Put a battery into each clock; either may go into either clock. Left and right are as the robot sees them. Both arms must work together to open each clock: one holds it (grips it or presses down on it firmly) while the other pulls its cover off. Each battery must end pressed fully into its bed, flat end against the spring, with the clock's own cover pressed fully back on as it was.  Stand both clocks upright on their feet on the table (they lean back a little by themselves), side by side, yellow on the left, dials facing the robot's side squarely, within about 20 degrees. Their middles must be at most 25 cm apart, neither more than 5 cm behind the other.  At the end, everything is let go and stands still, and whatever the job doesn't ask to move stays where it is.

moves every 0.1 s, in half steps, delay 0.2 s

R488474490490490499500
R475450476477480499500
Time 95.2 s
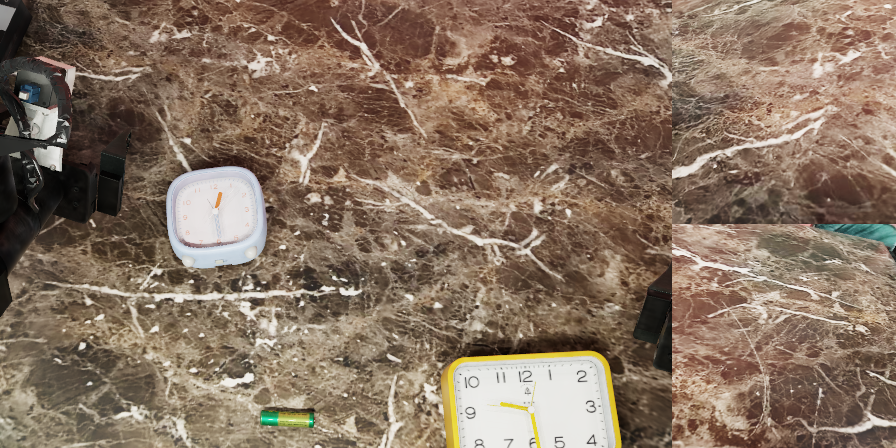C572 R589670295537539584593477470096 L440675332516550585596513475095

R463424469471470497500
R455424467466466497500
R448462450452464498500
R441494434442464498500
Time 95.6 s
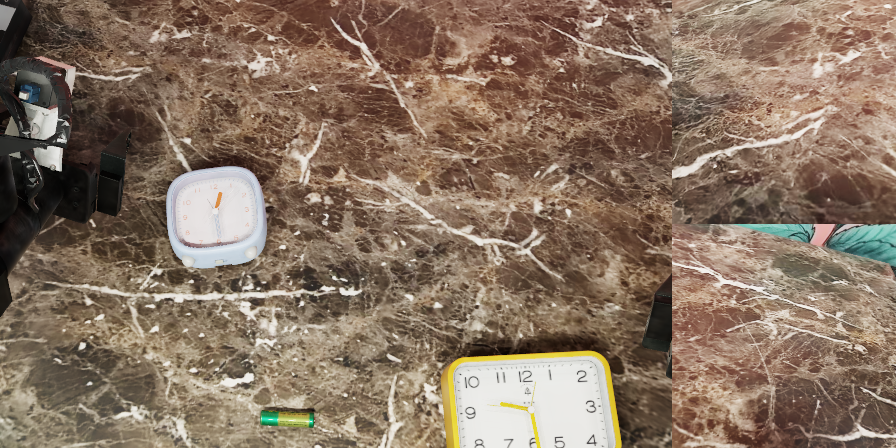C572 R585655293529541587595473481096 L440675332516550585596513475095

R433510422440462496500
R428510418446462493500
R444512437459472496500
R445512435463472495500
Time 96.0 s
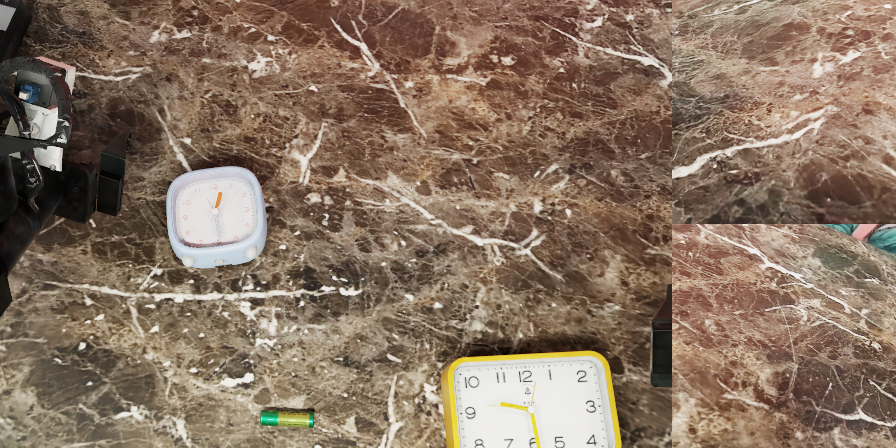C572 R577651284516559579595469504096 L440675332516550585596513475095

R443508434464472493500
R453498450475476495500
R453490447477476493500
R451494440472474492500
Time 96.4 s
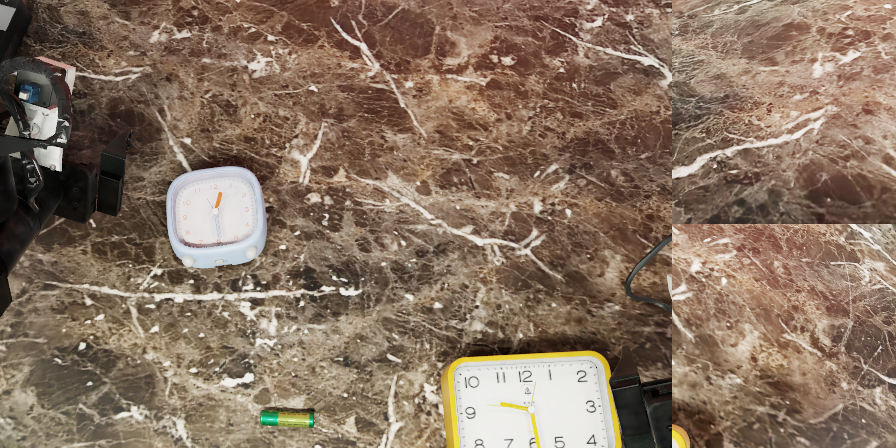C572 R567654275507572570592469523096 L440675332516550585596513475095

R458492451478478492500
R459494447477478491500
R458498441473478488500
R465494452479482490500
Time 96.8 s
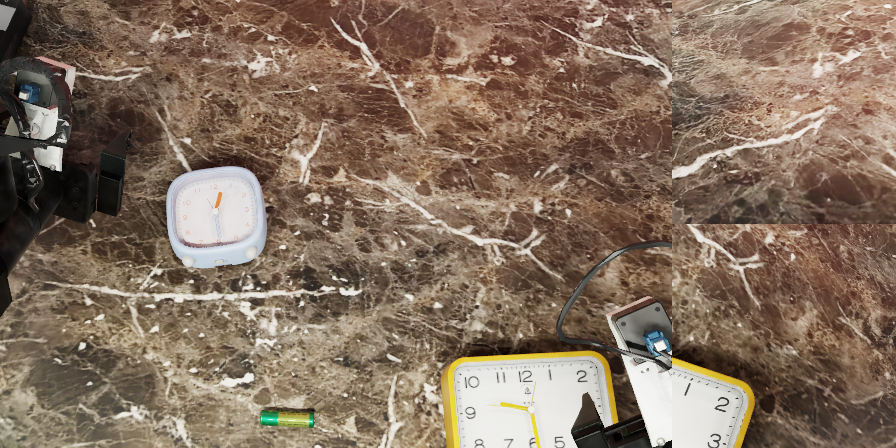C572 R560654268500579561588471538096 L440675332516550585596513475095

R471496454481484489500
R479502456481488489500
R477502457482488490500
R483500467487492491500
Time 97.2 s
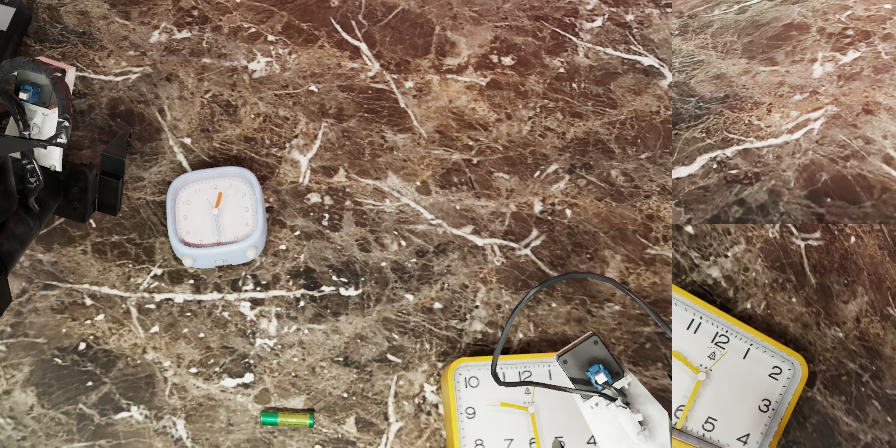C572 R553656261496585552580471553096 L440675332516550585596513475095

R489498473490496494500
R491498479492496494500
R491496482492496494500
R492494485494498495500
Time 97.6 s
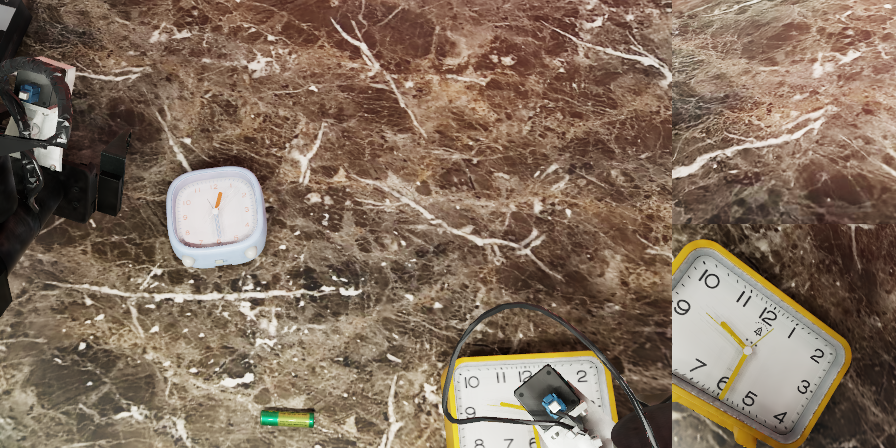C572 R549658256496589546575473560096 L440675332516550585596513475095

R493494486494498495500
R495492488495498496500
R495492488495498496500
R495490490
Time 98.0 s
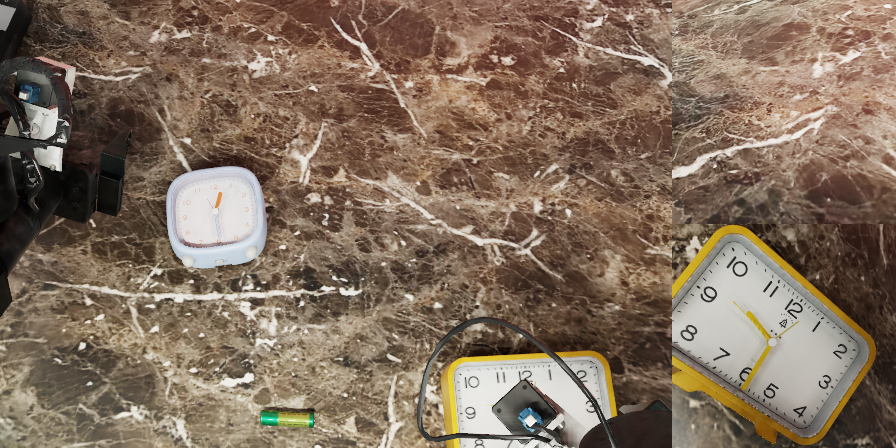C572 R547659253496591542572474565096 L440675332516550585596513475095

R498488493
R501486498
R504486501
R504486501
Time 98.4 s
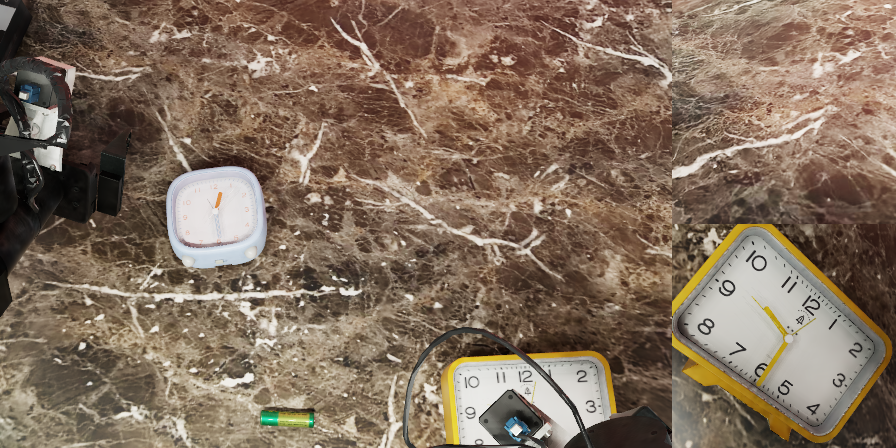C572 R546660252496591540571474566096 L440675332516550585596513475095

R504486501
R504486501
R504486501
R504486501
R504486501
R503488500
R503492500
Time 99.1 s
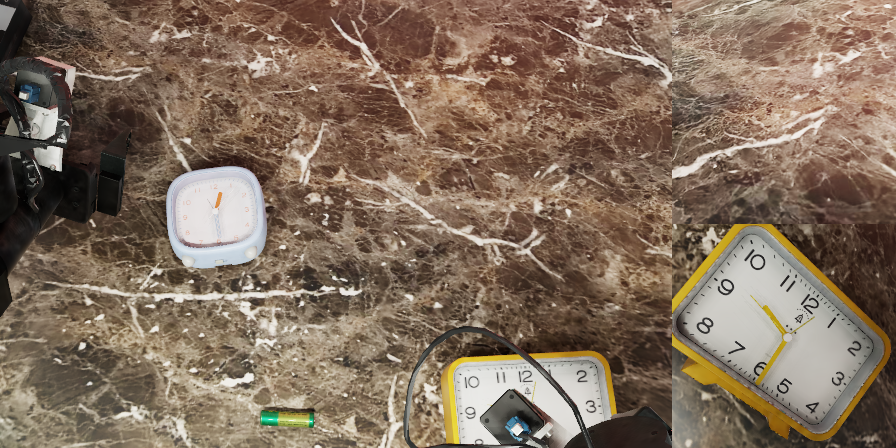C572 R546659252496591541571474565096 L440675332516550585596513475095

hold
hold
hold
hold
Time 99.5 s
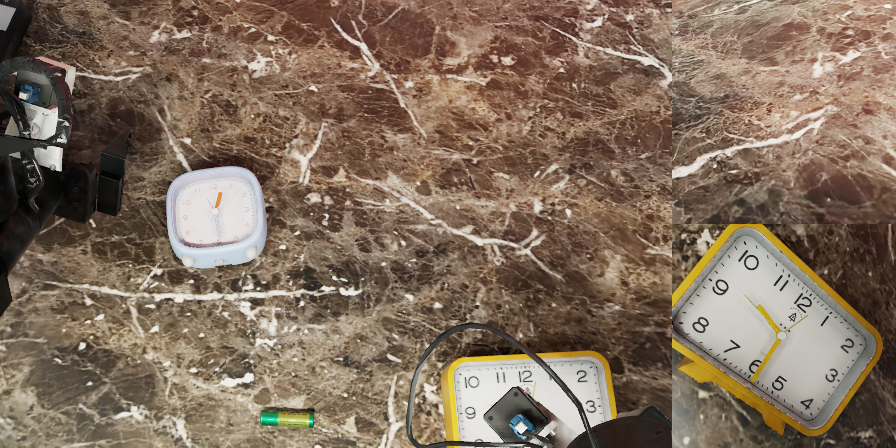C572 R546658252497591541571473565096 L440675332516550585596513475095

R500498500499522510500
R500500500499542520500
R498500499497566531500
R498500499497580537500
R498500499496586539500
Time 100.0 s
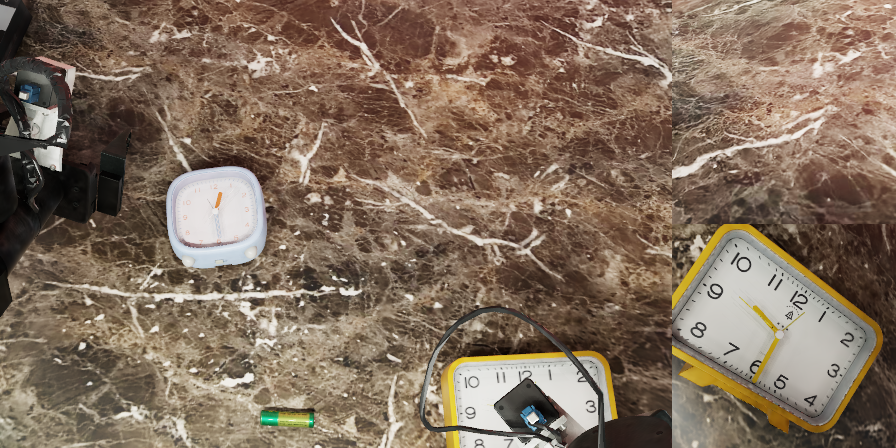C572 R547658252497591541582479553096 L440675332516550585596513475095

R500500500498586540500
R500500500498564530500
R502500501499540517500
R502500501499520510500
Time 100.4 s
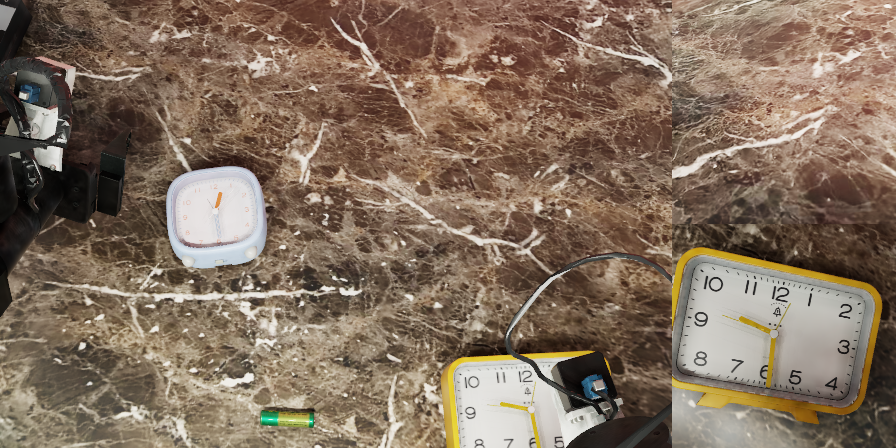C572 R546658252497591540598495517096 L440675332516550585596513475095

R500500500499510504500
hold
hold
hold
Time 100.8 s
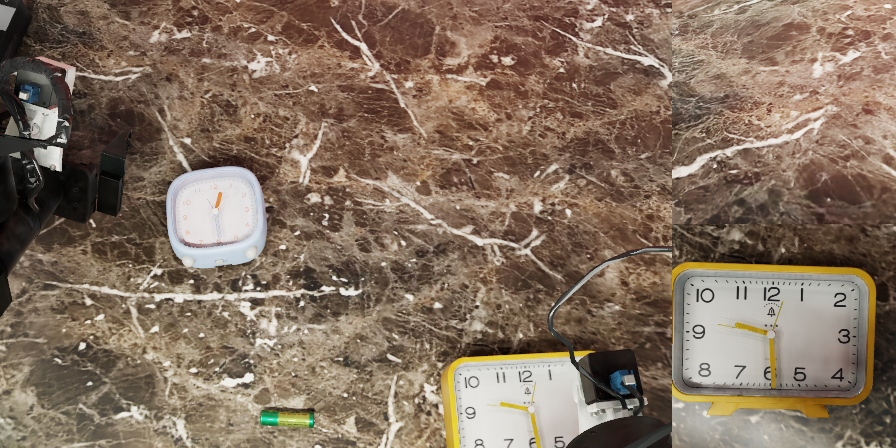C572 R546658253498592540600499509096 L440675332516550585596513475095

hold
R498530496
R496558489
R498562487
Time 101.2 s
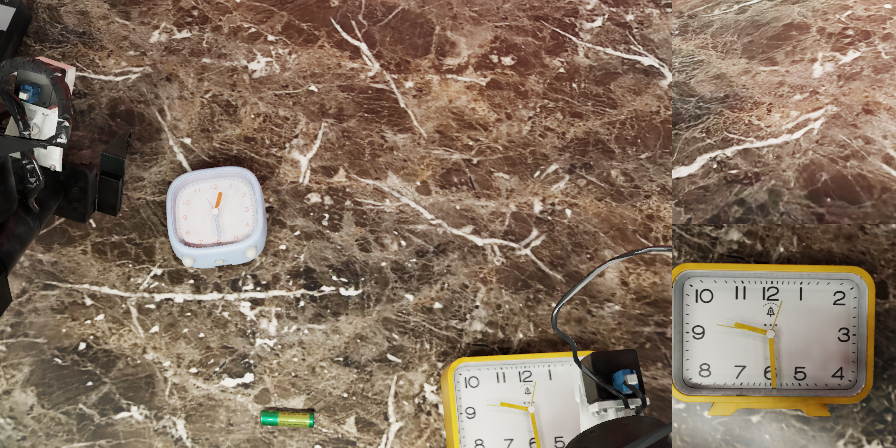C572 R546658253498592540600499508096 L440675332516550585596513475095

R497574485
R496570492
R497564495507502501500
R498558499507502501500
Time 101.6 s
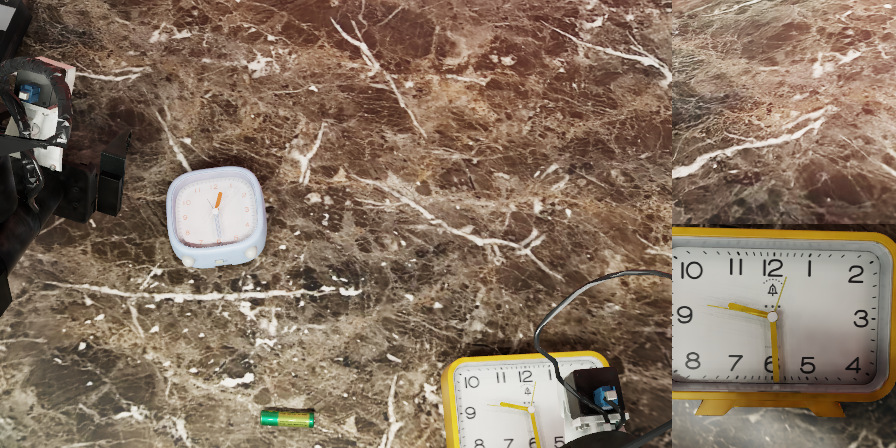C572 R546668249498592538600499509096 L440675332516550585596513475095

R498548509509502502500
R499546507506502502500
R500538506
R502534504
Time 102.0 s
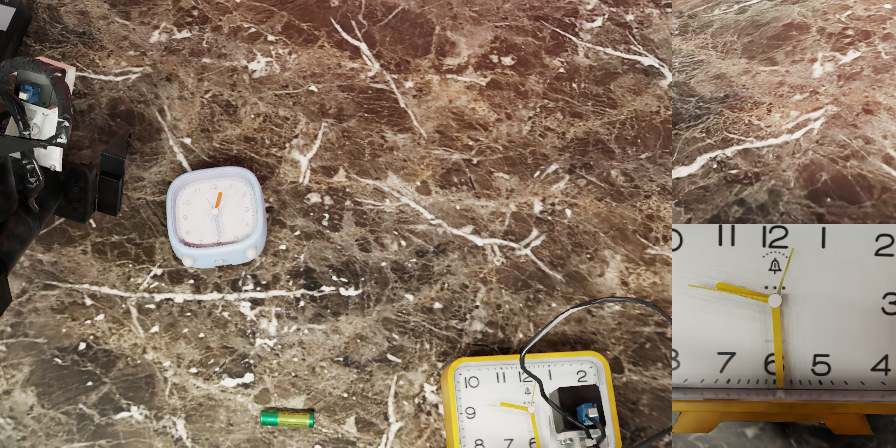C572 R546676249498592539600499508096 L440675332516550585596513475095

R502532504
R503534500
R504534498
R503532497
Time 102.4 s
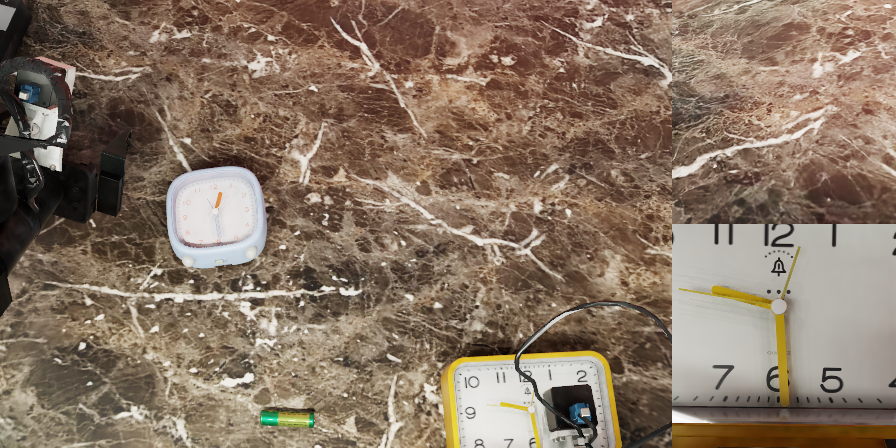C572 R545679249497592540600500508096 L440675332516550585596513475095

R504532495
R505528497
R505524497
R505518497
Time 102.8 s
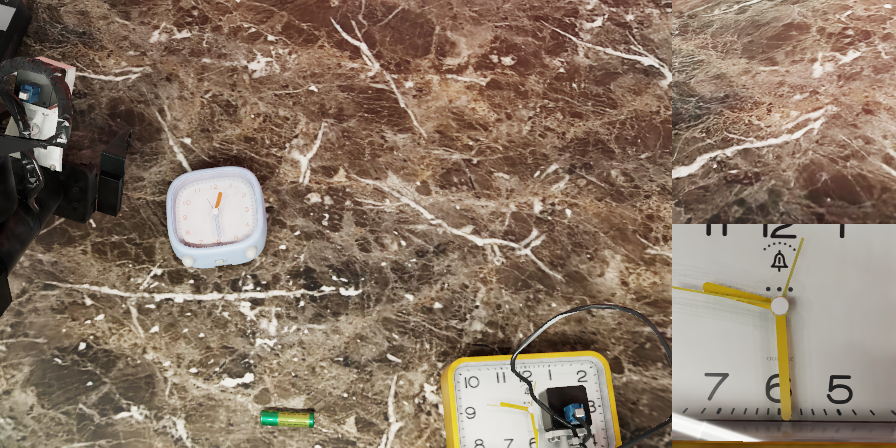C572 R545682249497591540600500508096 L440675332516550585596513475095

R505516494
R506516492
R508518491
R509518492
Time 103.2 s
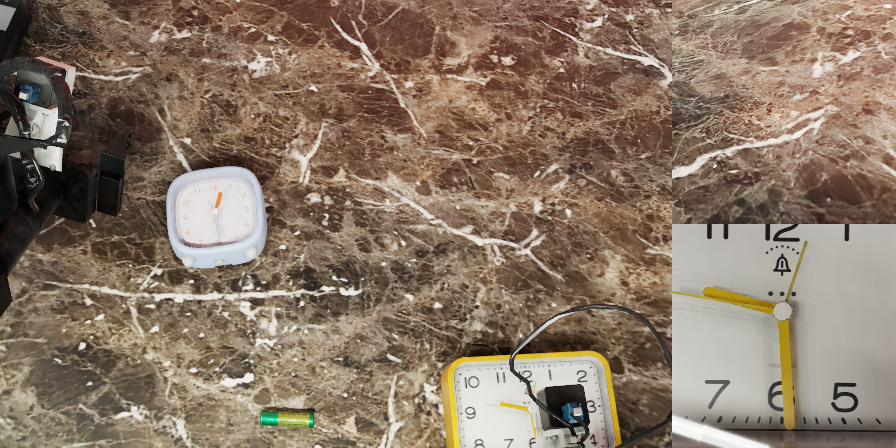C572 R545683250496591541600500508096 L440675332516550585596513475095

R509518492
R508516491
R508516491
R508516491
R508516491
R508516491
R508516491
R508516491
R508516491
R509516492
R509516492
R508516491
R508516491
R508516491
R508516491
R508516491
R508516491
R509516492
R509516492
R509516487
R508516481
R508516481
R510518482
R510518485497500495500
R512520486497500495500
R512518486497500495500
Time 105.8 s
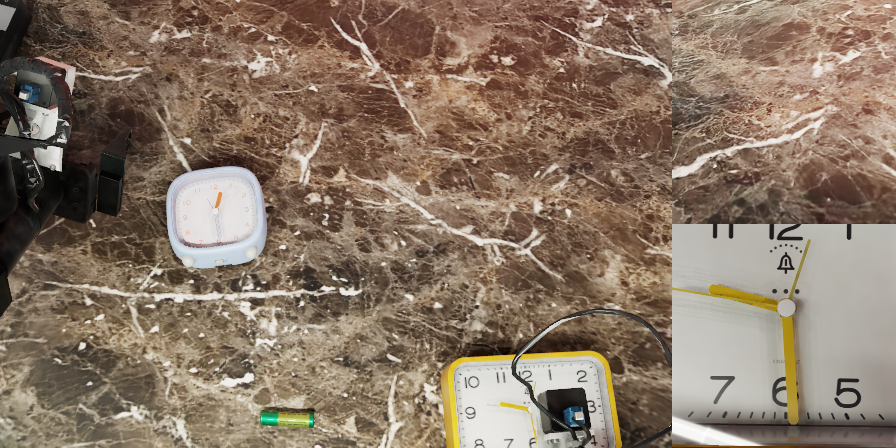C572 R544682250496591542600501508096 L440675332516550585596513475095

R512518486497500495500
R512520486497500495500
R512520486497500495500
R510520485495500496500
R510518485495500496500
R510518485495500496500
R510518485495500496500
R510518485497498495500
R509518487497498495500
R509514489
R508510494
